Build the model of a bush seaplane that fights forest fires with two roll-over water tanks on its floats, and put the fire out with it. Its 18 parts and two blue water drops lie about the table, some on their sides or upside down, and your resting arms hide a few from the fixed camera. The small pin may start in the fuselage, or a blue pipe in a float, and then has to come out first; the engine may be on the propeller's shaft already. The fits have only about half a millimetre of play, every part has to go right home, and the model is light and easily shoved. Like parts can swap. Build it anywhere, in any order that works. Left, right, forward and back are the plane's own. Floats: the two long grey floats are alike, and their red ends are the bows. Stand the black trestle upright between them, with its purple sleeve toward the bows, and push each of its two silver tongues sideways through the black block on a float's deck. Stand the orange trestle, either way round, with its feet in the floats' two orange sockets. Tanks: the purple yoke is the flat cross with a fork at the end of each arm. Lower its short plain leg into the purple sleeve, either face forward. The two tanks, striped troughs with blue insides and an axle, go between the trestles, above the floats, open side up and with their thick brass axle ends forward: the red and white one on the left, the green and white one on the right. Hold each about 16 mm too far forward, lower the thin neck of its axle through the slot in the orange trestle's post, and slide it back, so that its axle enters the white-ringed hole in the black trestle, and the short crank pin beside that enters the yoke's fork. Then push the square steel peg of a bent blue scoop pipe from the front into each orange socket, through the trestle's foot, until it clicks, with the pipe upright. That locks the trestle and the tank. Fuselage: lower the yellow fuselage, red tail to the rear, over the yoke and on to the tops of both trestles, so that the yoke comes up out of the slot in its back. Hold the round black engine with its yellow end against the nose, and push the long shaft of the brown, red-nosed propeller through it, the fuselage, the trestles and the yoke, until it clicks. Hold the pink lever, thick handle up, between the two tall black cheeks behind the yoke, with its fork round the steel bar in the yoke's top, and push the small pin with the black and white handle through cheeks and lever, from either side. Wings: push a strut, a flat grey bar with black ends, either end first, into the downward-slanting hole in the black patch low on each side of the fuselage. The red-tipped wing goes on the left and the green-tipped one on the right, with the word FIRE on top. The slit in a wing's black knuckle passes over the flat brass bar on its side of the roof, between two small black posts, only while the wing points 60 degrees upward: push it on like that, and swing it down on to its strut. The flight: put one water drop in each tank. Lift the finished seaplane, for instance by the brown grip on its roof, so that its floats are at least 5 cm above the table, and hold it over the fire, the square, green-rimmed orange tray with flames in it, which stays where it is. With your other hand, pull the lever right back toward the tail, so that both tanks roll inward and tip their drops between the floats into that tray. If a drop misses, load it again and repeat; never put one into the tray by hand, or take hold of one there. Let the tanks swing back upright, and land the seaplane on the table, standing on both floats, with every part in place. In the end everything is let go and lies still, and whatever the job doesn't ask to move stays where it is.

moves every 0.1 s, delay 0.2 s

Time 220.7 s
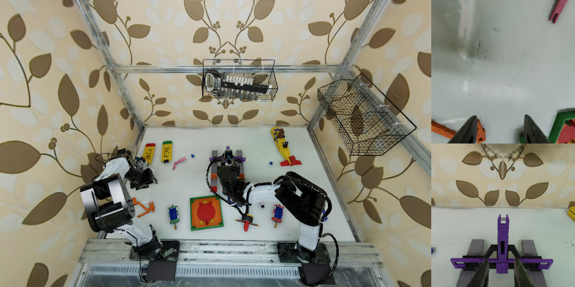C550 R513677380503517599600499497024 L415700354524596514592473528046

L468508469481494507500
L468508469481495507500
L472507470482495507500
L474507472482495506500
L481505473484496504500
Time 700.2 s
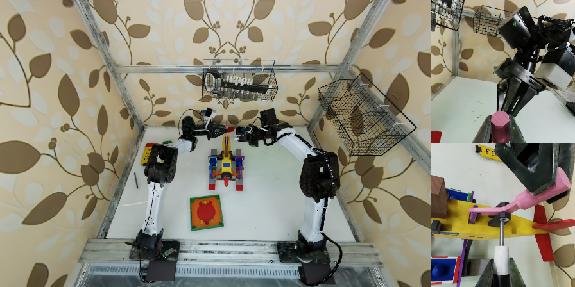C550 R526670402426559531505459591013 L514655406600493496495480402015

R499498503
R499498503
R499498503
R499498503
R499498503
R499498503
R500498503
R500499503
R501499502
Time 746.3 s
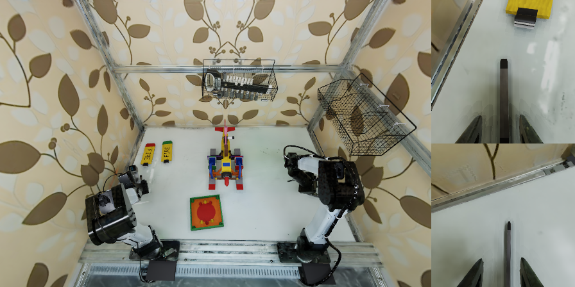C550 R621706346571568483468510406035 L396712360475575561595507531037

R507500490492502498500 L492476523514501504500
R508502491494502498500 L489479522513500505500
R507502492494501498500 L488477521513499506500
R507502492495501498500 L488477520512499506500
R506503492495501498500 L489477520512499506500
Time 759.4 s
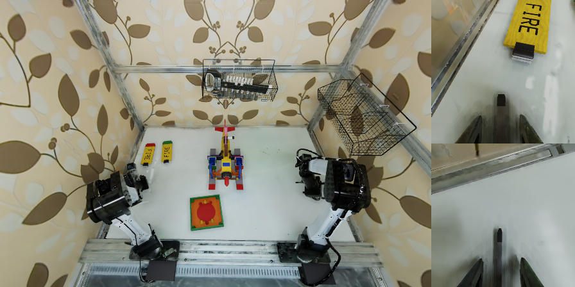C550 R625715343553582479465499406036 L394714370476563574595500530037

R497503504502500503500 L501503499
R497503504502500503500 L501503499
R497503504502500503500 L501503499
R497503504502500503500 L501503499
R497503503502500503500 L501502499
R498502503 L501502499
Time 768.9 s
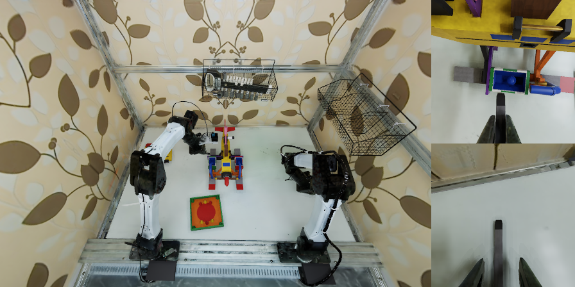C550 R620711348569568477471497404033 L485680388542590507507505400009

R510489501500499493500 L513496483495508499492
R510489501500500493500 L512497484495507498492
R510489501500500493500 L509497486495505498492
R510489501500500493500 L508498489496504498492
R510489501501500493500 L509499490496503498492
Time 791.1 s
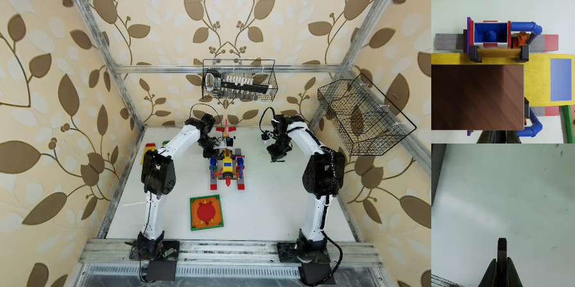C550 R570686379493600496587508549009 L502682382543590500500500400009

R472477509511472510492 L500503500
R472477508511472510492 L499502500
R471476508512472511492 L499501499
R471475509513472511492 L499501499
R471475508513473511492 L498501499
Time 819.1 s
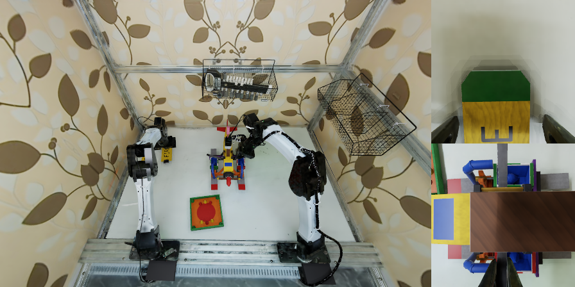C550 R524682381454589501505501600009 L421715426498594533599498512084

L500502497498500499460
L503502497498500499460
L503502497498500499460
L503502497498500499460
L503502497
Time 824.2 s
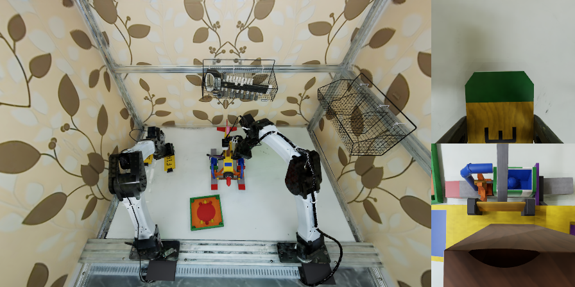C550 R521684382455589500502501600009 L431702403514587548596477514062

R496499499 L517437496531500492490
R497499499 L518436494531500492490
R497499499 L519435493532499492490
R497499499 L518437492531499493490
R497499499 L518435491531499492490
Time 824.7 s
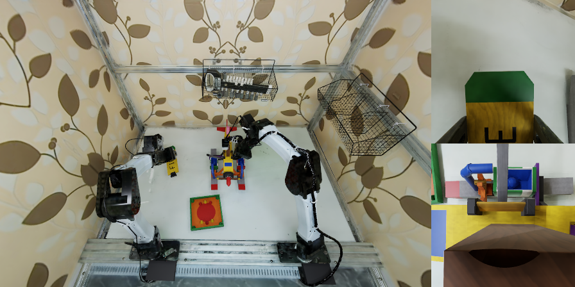C550 R521684382455589500502501600009 L437692393522574563593464511062

R497499499 L517434490532499492490
R497499499 L516437489531499492490
R497499499 L517437486531499491490
R497499499 L517436484531498491490
R497499499 L516438485530498492490
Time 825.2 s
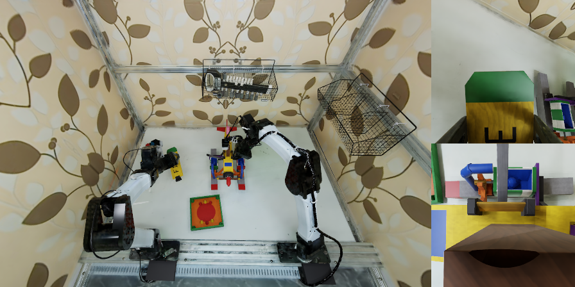C550 R521684382455589500502501600009 L444682383528558577588452504062

R497499499 L515436483531497491490
R497499499 L513436481532496491490
R497499500 L510440481530495492490
R497499499 L509440481530495492490
R498499500 L507441483528495492490
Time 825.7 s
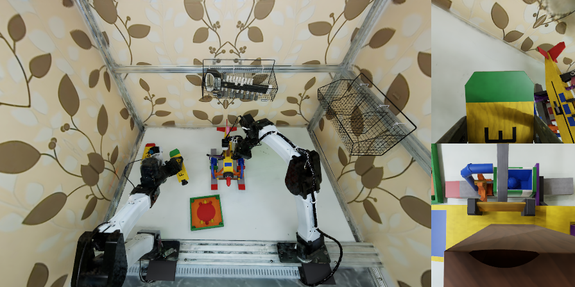C550 R521684382455589500502501600009 L452673372534538586581442494062

L505445483527494492490
L502449487524494493490
L501454490522494494490
L500457491520495495490
L500459491519495495490
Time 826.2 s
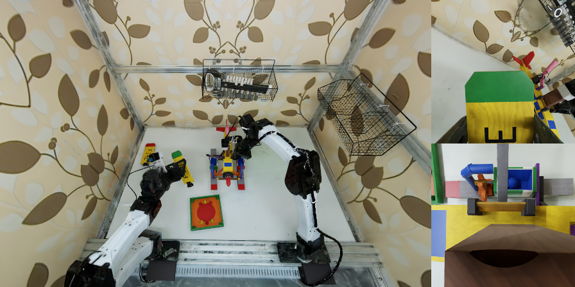C550 R521684382455589500502501600009 L458664364536520591576437484062

L498459492519496495490
L497461494518496495490
L498463495517496496490
L501463496516497497490
L501464496516497497490
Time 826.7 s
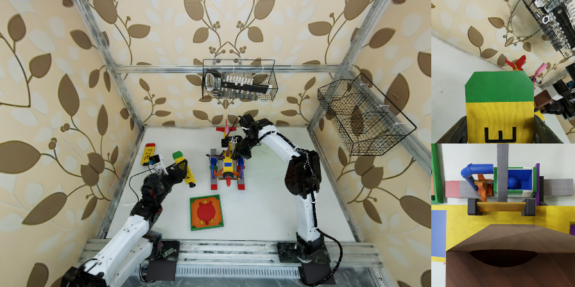C550 R521684382455589500501501600009 L460662362536515592575436482062

L498464498515497497490
L497463498515497496490
L496463499515497496490
L496463499515497496490
L496463499515497496490
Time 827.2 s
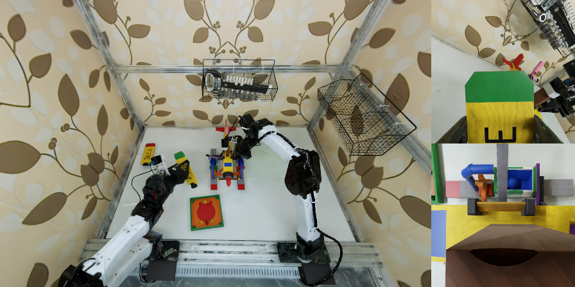C550 R521684382455589500501501600009 L462661361537515592575437480062

L496463499515497496490
L496463499515497496490
L495464499515497496490
L495463499515497496490
L495463499515497496490
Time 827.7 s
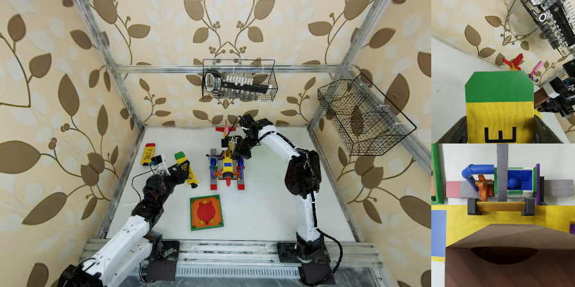C550 R521684382454589499501501600009 L463661361536515592575437481062

L495463499515497496490
L495464499515497496490
L495464499515497496490
L496466499514497497490
L497469499513498497490
L497470498513498497490
L497470498513498497490
L497470498512498497490
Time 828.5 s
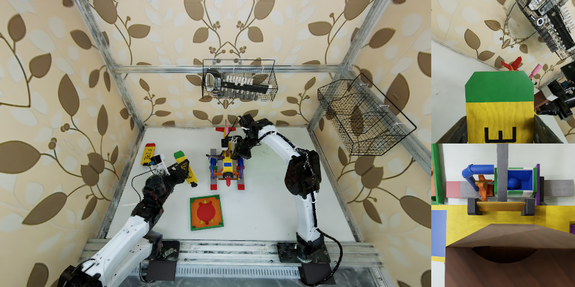C550 R521684382454589499501501600009 L462660361536513593575437480062

L497471498512498497490
L497472498512498497490
L497472499512498497490
L497472499512499497490
L497472499511499497490
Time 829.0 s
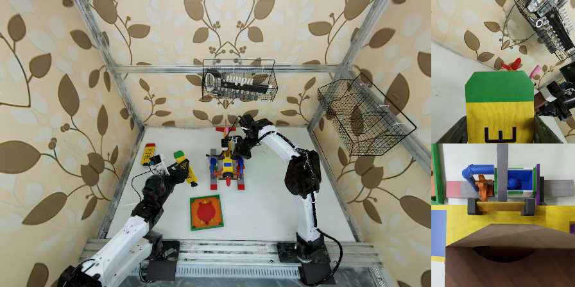C550 R520684382454589499501501600009 L462659361535512593575437480062

L497473498511499497490
L498473498511499498490
L498473498511499498490
L498473498511499497490
L497473498511499497490
L498473498511499497490
L498473498511499497490
L498473498511499498490
L497473498511499497490
L497473498511499497490
L500500500500500500490
hold
L499498500
L498488500505499499490
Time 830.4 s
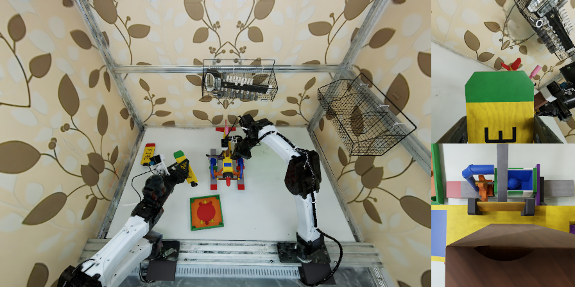C550 R520684382454589499501501600009 L462660361535513593575437481062

L499483499507500498490
L499480499508500498490
L499480500508500498490
L499480500508500498490
L499479500509500497490
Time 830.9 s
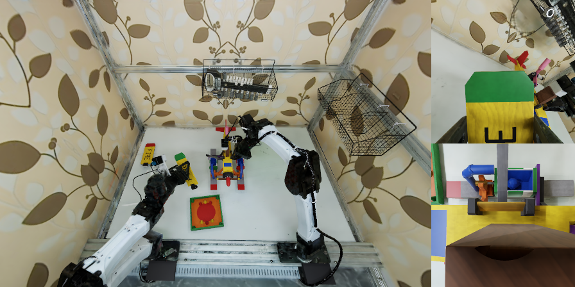C550 R520684382454589499501501600009 L462664361535519592576437484062

L499479500509499497490
R500500500500500500514 L499479500509499498490
R500500500500500500509 L499479500509499498490
R503498500500500500507 L498479500509499498490
R508498500 L498479500509499498490
R513489500499501497500 L498479500509499498490
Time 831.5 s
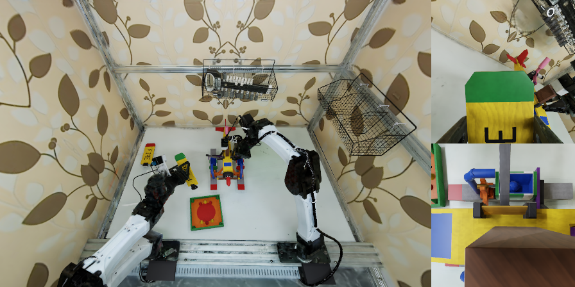C550 R520683381452588499501502600018 L462664361535519592576437484062

R519481499499501497500 L499479500509500498490
R525472495500501496500 L499479500509500498490
R530471488498500495500 L499479500509500498490
R533467477499502494500 L499478500509499498490
R534462468500503495500 L499479500509499498490
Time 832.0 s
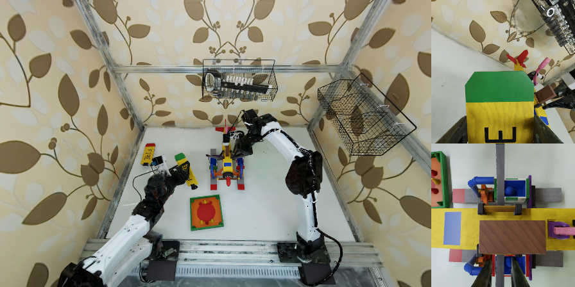C550 R521676382450586500501501600018 L462664361535519592576437484062

R519468466503508496500 L499479500509499498490
R505481469503512497500 L498479500509499498490
R486499480504518500500 L498479500509499498490
R472510491505522502500 L498479500509499498490
R480513503505520500500 L499478500509500498490
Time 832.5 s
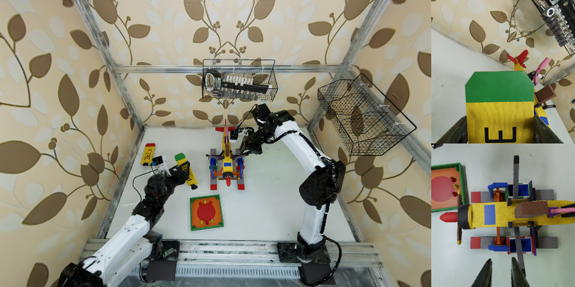C550 R525660372446584506506496600018 L462664361535519592576437484062

R481507508507523503504 L499479500509500498490
R480503507508525507500 L499478500509500498490
R479502498507527510500 L499479500509499498490
R473496495508526514500 L499478500509499498490
R476492496507527517500 L499479500509499498490
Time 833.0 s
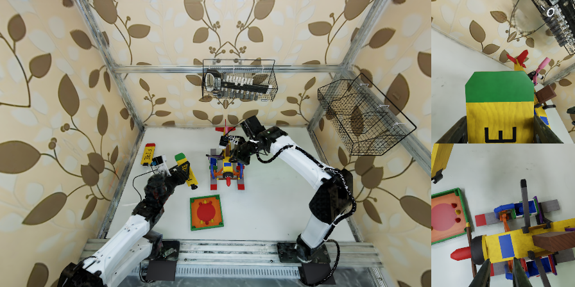C550 R511664364441578518525496597021 L462664361535519592576437484062

R479491498506527519500 L498479500509499498490
R483490497503526521500 L498479500509499498490
R485488495502525523500 L498478500509499498490
R488486493501524524500 L499479500509500498490
R490485492500522525500 L499479500509500498490
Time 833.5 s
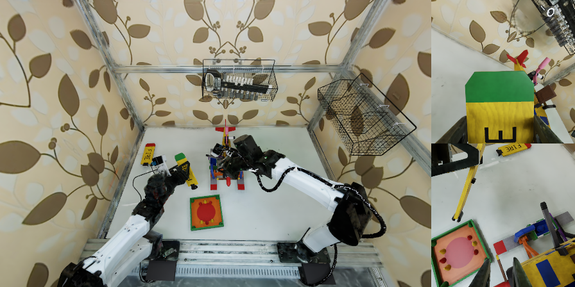C550 R501663354430565530541503591021 L462664361535519592576437484062

R493483491499521526500 L499478500509500498490
R496483491497520526500 L499478500509499498490
R500483490496519527500 L499478500509499498490
R502482489495518527500 L499479500509499498490
R501485493495517526505 L498479500509499498490
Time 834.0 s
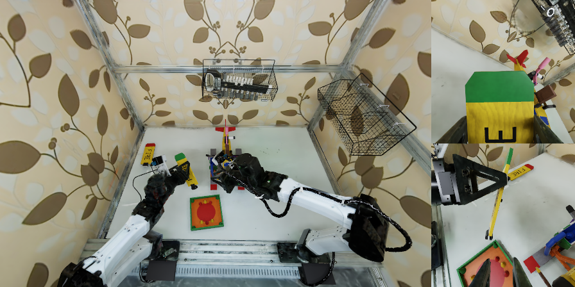C550 R494660341418544536549524584021 L462664361535519592576437484062

R499488497495515525505 L498479500509499498490
R490500511496514519505 L498478500509499498490
R484510521498513514500 L499479500509500498490
R485513525500513509500 L499478500509500498490
R488517525501512505500 L499479500509500498490
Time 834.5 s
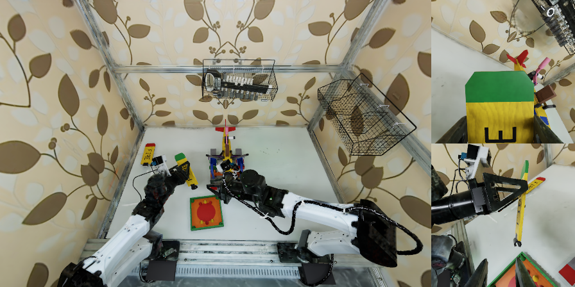C550 R490659334411527537545542579027 L462664361535519592576437484062

R491511523502511504500 L499479500509499498490
R492510523502511503500 L499479500509499498490
R495507522502511502500 L499479500509499498490
R495501521503511502500 L498479500509499498490
R495498521503511502500 L498478500509499498490
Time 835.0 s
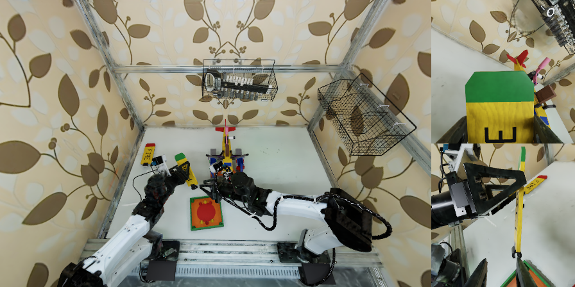C550 R483667338411526537545545577027 L462664361535519592576437484062

R497499520503510501500 L498479500509499498490
R498502519502510501500 L499480500508500498490
R499504519502510500500 L499480500508500498490
R500503518502510500500 L499480500508500498490
R500503518502510501500 L499480500508500498490
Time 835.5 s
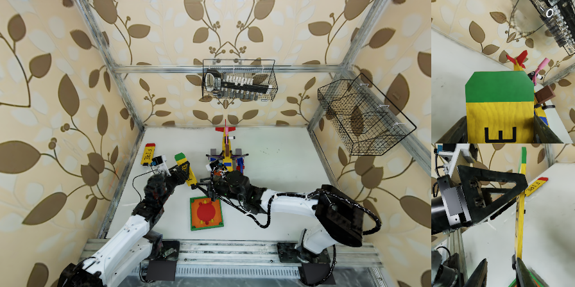C550 R480667340411525538545545577027 L462664361535519592576437484062

R500502518502510501500 L499480500508499498490
R500503518502510501500 L499480500508499498490
R501502518502510500500 L499481500508499498490
R503501516502510500500 L499481501508499498490
R504501516502510500500 L499481501508499498490
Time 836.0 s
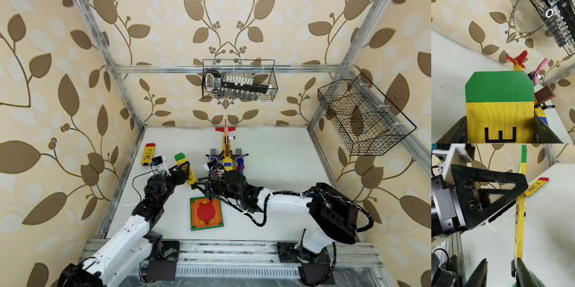C550 R478667341411525538545545577027 L462664361535518592576437484062

R505503515502510500500 L498481501508499498490
R505504515501510500500 L498481501508499498490
R505504515501510500500 L499481501508499498490
R505504515502510500500 L499481500508500498490
R505504515502510500500 L499481500508500498490
R505504515502510500500 L499481501508500498490
R506504515502510500500 L499481500508500498490
R506504515501510500500 L499481500508499498490
R506504515501510500500 L499481500508499498490
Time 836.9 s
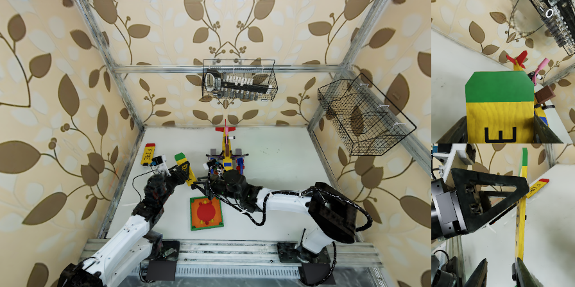C550 R477667341411524538545545577027 L462664361535518592576437484062

R506504515501510500500 L499481500508499498490
R506504515502510499500 L499481501508500498490
R507504516502511500506 L499481501508499498490
R507504516502510500506 L499481500508500498490
R508504516502509500509 L499481500508500498490
R508505516501509499506 L499481501508499498490
R509506516501509499509 L499481500508500498490
R509507515501509499506 L499481500508499498490
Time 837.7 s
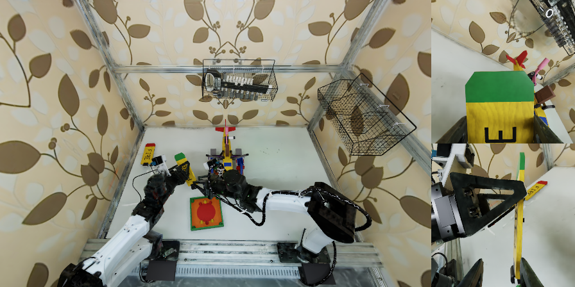C550 R477666342411523539546545577037 L462664361535518592576437484062

R509507516501509499505 L499481501508499498490
R508508516501509499500 L499481500508500498490
R506509516501508499500 L499481501508500498490
R503509516501508499500 L499481500508500498490
R501508516501508499500 L499481500508499498490
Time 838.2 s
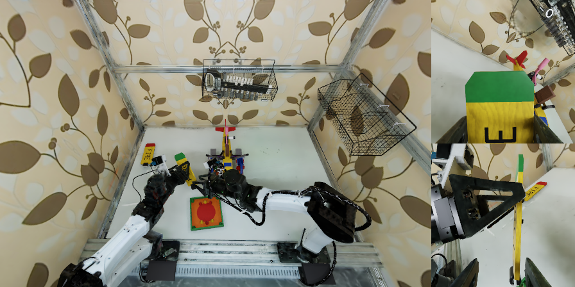C550 R477666343411523540546545576045 L462664361535518592576437484062

R500505516501508499500 L499481500508499498490
R499501516502508500500 L499481500508499498490
R498501515502508500500 L498481501508499498490
R499503516502508500500 L499481501508499498490
R500504517502508500500 L499481501508500498490
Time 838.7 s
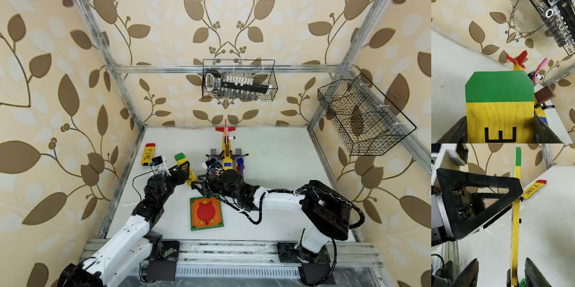C550 R476668344411524540546545576045 L462664361535518592576437484062

R500503516502508500500 L499481500508500498490
R500502516502508500500 L499481501508500498490
R500501516502508500500 L499481500508499498490
R500502516502508500500 L499481500508499498490
R500502516501508500500 L499481500508499498490
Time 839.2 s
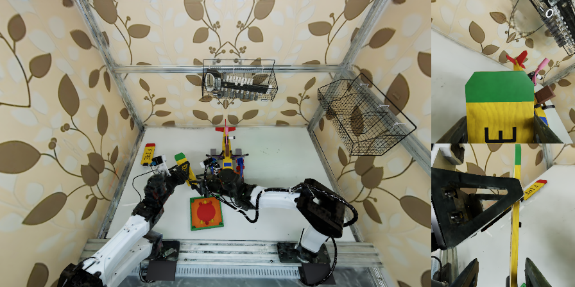C550 R473669345411524540546545576045 L462664361535518592576437484062

R500503516501508500500 L499481501508500498490
R500503515501508500500 L498481501508499498490
R501504515502508500500 L499481500508500498490
R503503514502508500500 L500481500508500498490
R504502513502508500500 L499481500508500498490
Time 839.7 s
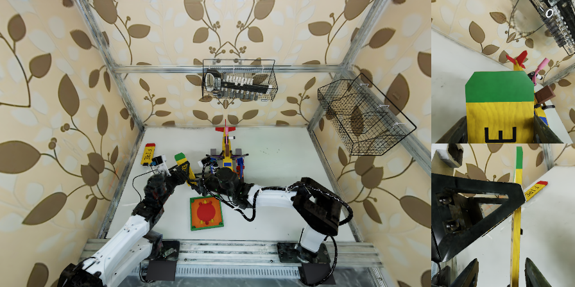C550 R471669347411524540546545576045 L462664361535518592576437484062

R505501513502508500500 L499481500508499498490
R505501513501508500500 L499481500508499498490
R505501513501508500500 L499481500508499498490
R505501513502508500500 L499481501508500498490
R505501513502508500500 L499481501508499498490
R505501513502508500500 L499481500508500498490
R505501513501508500500 L499481500508500498490
R505501513501508500500 L499481501508499498490
R505501513501508500500 L499481500508499498490
R505502513502508500500 L499481500508499498490
R505502513502508499500 L498481501508499498490
R505502512501507499500 L498481501508499498490
R504502511501507499500 L499481501508500498490
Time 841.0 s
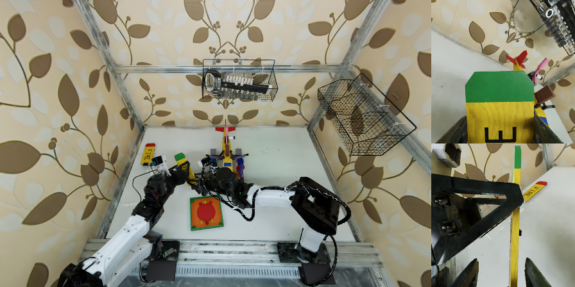C550 R471670347412523541547545576045 L462664361535518592576437484062

R504503510501507499500 L499481500508500498490
R505503510501506499500 L500481500508500498490
R505504510501506499500 L499481500508499498490
R504504509501506499500 L499481500508499498490
R504504509501506499500 L499481501508499498490
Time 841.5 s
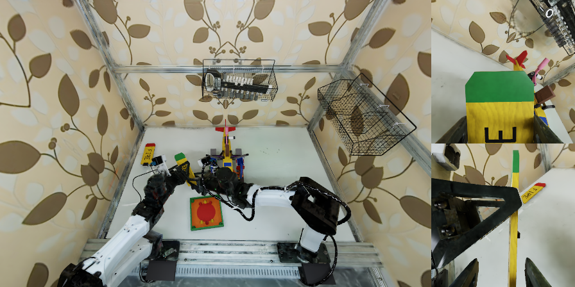C550 R471669348412523541547545576045 L462664361535518592576437484062

R505504509501506499500 L499481501508500498490
R505504509501506499500 L498481501508499498490
R504504509501506499500 L499481500508500498490
R504504509501506499500 L500481500508500498490
R505504511501507499493 L500481500508500498490
R505505512502508499493 L499481500508499498490
R504505513502509498489 L499481500508499498490
R504505513503509498493 L499481501508499498490
R504504512503509498489 L499481501508499498490
R503504510503509498492 L498481501508499498490
R503504509503507498490 L498481501508499498490
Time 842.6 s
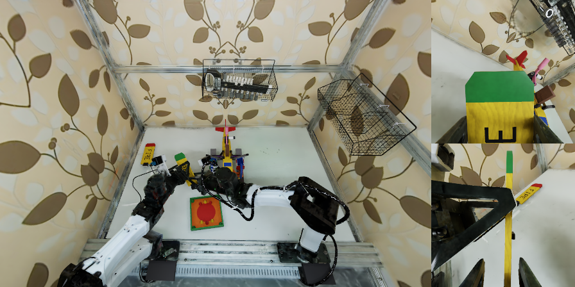C550 R471670349413523544550544575031 L462664361535518592576437484062

R503503509503506499494 L499481501508499498490
R503503509502506499493 L499481500508500498490
R503502509503506499500 L499481500508500498490
R504502508502506499500 L499481501508500498490
R504502508502506499500 L499481500508500498490
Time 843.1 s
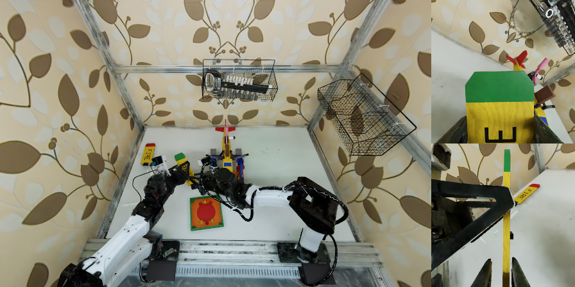C550 R471670349414524546551544574016 L462664361535518592576437484062

R504502508502506499500 L499481500508499498490
R503502508502506499500 L499481500508499498490
R503502508502505499500 L499481500508499498490
R503502507502505499500 L499481501508499498490
R503502507502505499500 L499481501508499498490
R503502507502505499500 L498483501507499498490
R503502507502505499500 L498484500507499498490
R503502507502505499483 L498485500506500499490
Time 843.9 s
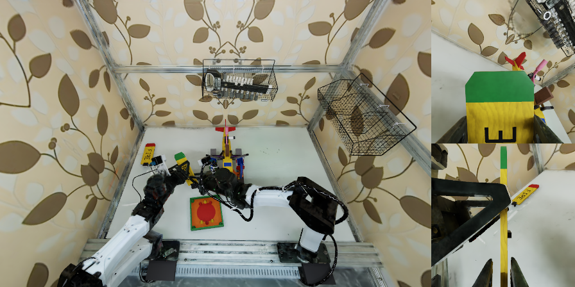C550 R471670350414524546552544574016 L462663361535517592575437483062

R503502506502505499483 L499486500506500499490
R503502506502504499494 L500487500506500499490
R503502506501504499495 L499487500506500499490
R503502506500504500495 L500487500506500499490
R503502506500504500495 L500487500506500499490
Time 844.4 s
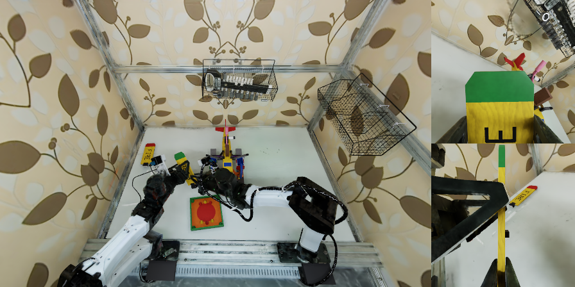C550 R471670350415523547553542574006 L462662361535516592575437482062

R503502506500504500495 L499487500506500499490
R503502506500504500495 L499487500506500499490
R503502505500504500495 L500487500506500499490
R503502505500504500495 L499487500506499499490
R503502505500504500495 L499487500506500499490
R503502505500504500495 L499487500506500499490
R503502505500504500495 L500487500505500499490
R503502505500504500495 L500487500505500499490
R503502505500504499495 L500487500505500499490
R503502505500503499495 L499487500505500498490
R504502505500503499495 L500487500505500498490
R504502505500503499495 L500487500505500498490
